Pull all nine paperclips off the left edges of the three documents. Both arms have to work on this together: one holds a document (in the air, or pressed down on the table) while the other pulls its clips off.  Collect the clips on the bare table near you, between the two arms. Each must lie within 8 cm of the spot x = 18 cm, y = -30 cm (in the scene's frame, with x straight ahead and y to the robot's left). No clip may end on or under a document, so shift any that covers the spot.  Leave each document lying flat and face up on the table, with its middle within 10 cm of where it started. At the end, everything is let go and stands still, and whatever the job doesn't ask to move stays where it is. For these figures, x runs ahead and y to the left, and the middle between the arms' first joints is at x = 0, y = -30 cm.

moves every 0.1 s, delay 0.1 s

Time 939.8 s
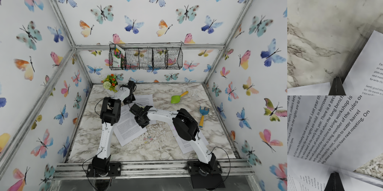C551 R495718356485596523560527425003 L468718405492596526592498539000

R490491501502499505500 L503507482495499501500
R490491501502500505500 L503507482494499500500
R490491501502500505500 L503507482493499500500
R490490501502499505500 L503507482493499500500
R490491501502499505500 L503507482493499500500
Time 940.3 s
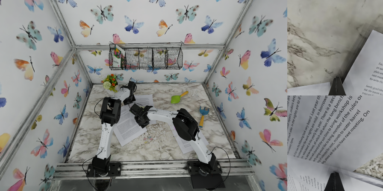C551 R495718356485596523560527425003 L468718405491596527592498539000

R490491501502499505500 L503506483493499500500
R490491501502499505500 L503506484493499500500
R490491501502499505500 L502506485493500499500
R490491501502499505500 L502506485493500499500
R490491501502499505500 L501506486493500500500
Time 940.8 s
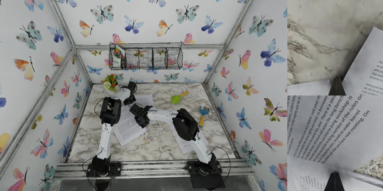C551 R495718356485596523560527425003 L468718404490596526592498540000

R490491501502499505500 L501506488494500500500
R490491501502499505500 L500506490495500500500
R490491501502500505500 L500506491496500500500
R490491501502500505500 L500506492496501500500
R490491501502499505500 L500506492496501500500
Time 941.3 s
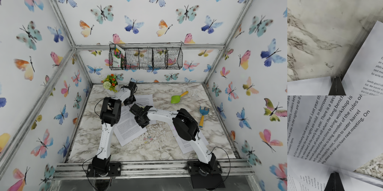C551 R495718356485596523560528425003 L468718403490596525591499541000

R490491501502499505500 L500506492496501500500
R490491501502499505500 L500506492496501500500
R491491500502499505500 L500506492496501500500
R495492499501500503500 L500506493496501500500
R497492498 L500506494497501500500
R498492498 L500506494497501500500
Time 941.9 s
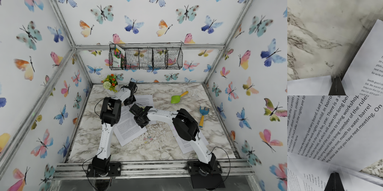C551 R493718357482595526559531426003 L468718403490597524591499540000

R499493498 L500506493497501500500
R501493499 L500506493497501500500
R502493500 L500506494497501500500
R502493501 L499506495497500500500
R502494500 L499506496
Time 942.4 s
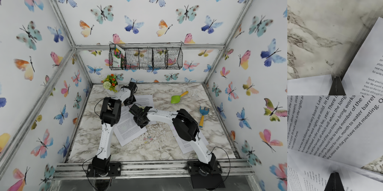C551 R492717356481595525559532426003 L469718402491597524592499540000

R502497500 L499506496
R502499501 L499506496
L499506496
L499506496
L499506496
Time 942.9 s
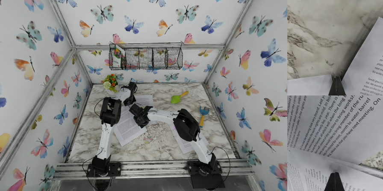C551 R492716356481595525559531426003 L469718402491597524592499540000

L499505496
L499506496
L499506496
R499501501 L499506496
R499503501 L499506496
R499505501 L499506496
R499507501 L499506496
R499507501 L499506496
R499507501 L499506496
R500507501 L499506496
R500507501 L499506496
R501507501 L499506496
R500507500 L499506496
R501507500 L499506496
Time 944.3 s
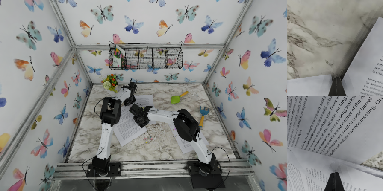C551 R492716356480595526559533426003 L469718402491597524592499540000

R502507499 L499506496
R502507499 L499506496
R502506499 L499506496
R501505499 L499506496
R502505500 L499506496
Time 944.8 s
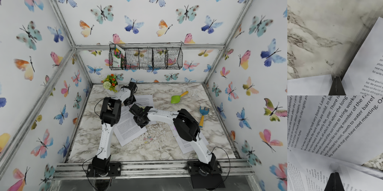C551 R492717356480595526559533426003 L469718402491597524592499540000

R502505499 L499506496
R502505499 L499506496
R501504499 L499506496
R501503500 L499506496
L499506496
L499506496
L499506496
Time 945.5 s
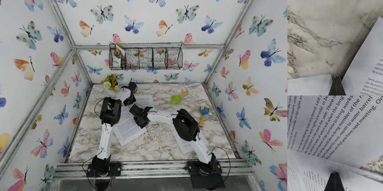C551 R492718356481595525559532426003 L469718402491597524592499540000

L499506496
R501502500 L499506496
R502505498 L499506496
R503507497 L499506496
R505509497 L499507496
R505509497 L499507496
R505509497 L499507496
R505509497 L499507496497500500514
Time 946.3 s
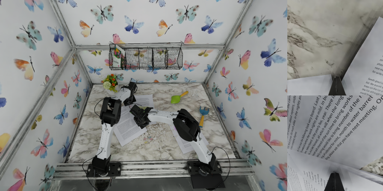C551 R492718356479594526558534426003 L469718402491597524592499540000

R505509497 L499507496497500500508
R505509497 L500507496497500500505
R505509497 L499508497
R505509497 L499508498
R505509496 L499508498
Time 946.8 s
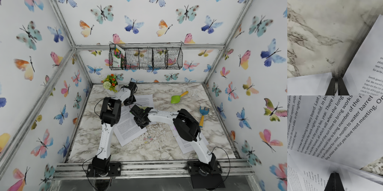C551 R492718356479594527558534426003 L469717401491597523592499540006

R504509496 L499508499
R505509497 L499508499
R505509497 L499508499
R505509497 L499507499
R505509497 L499508499
R505509497 L499508499
R505509497 L499508499499500500510
R504509496 L499508499499500500510
R505509497 L499508499499500500506
R505509497 L501508500
R505509497 L501507500
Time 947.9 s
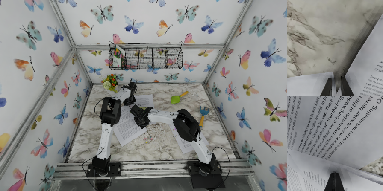C551 R492718356479594527558534426003 L468717401490597522591500540015

R504509496 L501508500
R505509496 L501508500
R505509497 L501508500
R505509497 L501508500
R505509497 L501508500
R505509497 L501508500
R505509497 L501507500
R505509497 L501508500
R505509497 L501508500
R505509496 L501508500
R504509496 L501507500
R505509496 L501508500
R505509497 L501507500
R505509497 L501508500
R502503499 L500504500
R500498501 L499500500
R500493501 L499495500
R500488501 L499490500
R500482500 L499484500
R500477500 L499479501
R512474503495500496518 L499478505505513501515
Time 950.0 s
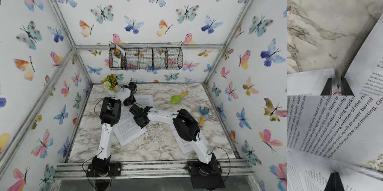C551 R492716356481595525559532426003 L469717397491598516592502540015

R526472506490500493518 L499478511511526501515
R540477510486500490509 L501477514515537500508
R552488510482500487500 L504477515516544498500
R556501503479499485500 L504476519518546497500
R554507497477498485500 L504475521519548496500
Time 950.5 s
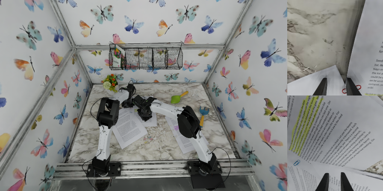C551 R505708365491598516557518420020 L469717393499598519600500504030

R541507492482497489500 L505475521520548495500
R529505490487496493500 L504474520520549495500
R517506489491496497500 L505474519520549494500
R509509490494496499500 L505473518520549493500
R506513490495497499500 L505473517519549493500
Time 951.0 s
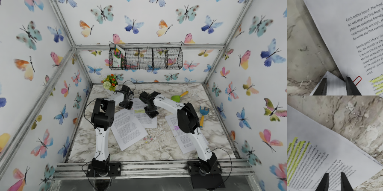C551 R516713365501600503559501419020 L470717392521595522587492451030

R503514493496498501500 L505473515519549492500
R500512496498498502500 L505473515519549491500
R499511498498498502500 L503473520520549490500
R500511497 L502473525520535492500
R501511496 L502474527519522495500
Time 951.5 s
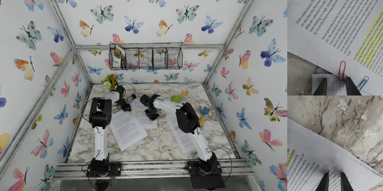C551 R517718364502600502560500420020 L471717388542590506548484413030

R503512493 L502474527519512497500
R505512491 L499474531518506498500
R505513491497499501500 L498474534518504499500
R504512492496499500500 L498475535518502499500
R504512491495499499500 L499477533517501499500
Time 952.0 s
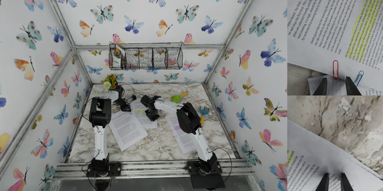C551 R517719364500600504560503420020 L472715389545589506538487408030

R505512491495499499500 L498482525513500499500
R505512491495499499500 L498485519510499500500
R505513490495499498500 L498487515508499500500
R505513490495499498500 L499489510506499500500
R505513490494499498500 L499491506504499500500
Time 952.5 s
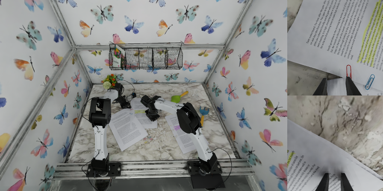C551 R517719364500600504560503420020 L472712394546588514537495407030

R505512490494499498500 L499492503
R505512490495499498500 L499495501
R505512491495499499500 L499499499
R505512491495499499500 L499502498
R505512491495499498500 L499503498
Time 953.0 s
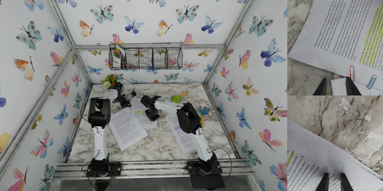C551 R517719364500600504560503420020 L472710396546587517537498407030

R505513490494499498500 L499503498
R505513490494499498500 L499503498
R505512491495499498500 L499503498
R505512491495499498500 L499503498
R505512491495499499500 L499503498
R505512491495499498500 L499503498
R505513491495499498500 L499503498
R505512492495499498500 L506501489499496501500
R504511493495499498500 L513499480499493501500
R504511493495499498500 L515505481500494500500
R504511494495499498500 L517507491503496499500
R503511494495499499500 L512511502504498499500
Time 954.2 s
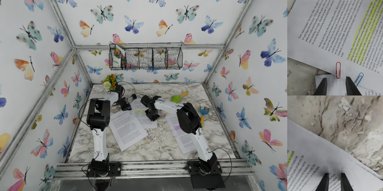C551 R517719364500600504560503420020 L475712388544588516543495410030

R503511494495499499500 L507515504503499500500
R503511494495499499500 L505512506503499500500
R503511494495499499500 L504513505
R503511494495499498500 L502515501
R503510494496499498500 L502517499
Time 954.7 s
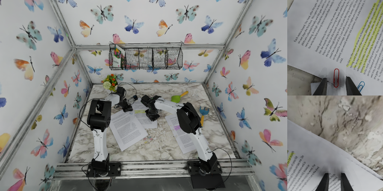C551 R517719364499600503560503420020 L475715389544588519545497411030

R503510494497499498500 L502515499
R503510494497499498500 L502512500
R503510494497499498500 L503510501
R503510494497499498500 L503510500
R503510494497500498500 L503510499
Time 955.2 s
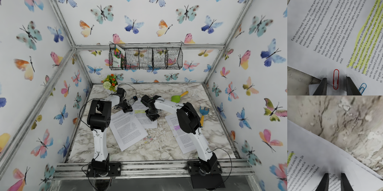C551 R517719364499600502560502420020 L475716388544588520545498411030

R503510494497500498500 L502511499
R503510494497499498500 L502510499
R503510494497499498500 L502510499
R503510494497500498500 L502507498
R503510494497500498500 L501507498
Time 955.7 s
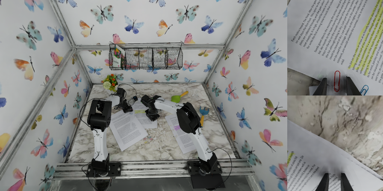C551 R517719364499600502560502420020 L475717389544587521545499411030

R503510494497500498500 L501507498
R503510494497499498500 L500507497
R503510494497500498500 L500506497
R503510494497500498500 L500506497
R503510494497500498500 L500506497
R503510494497500498500 L500506497
R503510494497500498500 L500506497
R503510494497500498500 L500506497
R503510494497500498500 L500506497
R503510495497500498500 L500506497498501501481
R503510494497499498500 L501506496498501501481
R503510494497500498500 L499506497499500501486
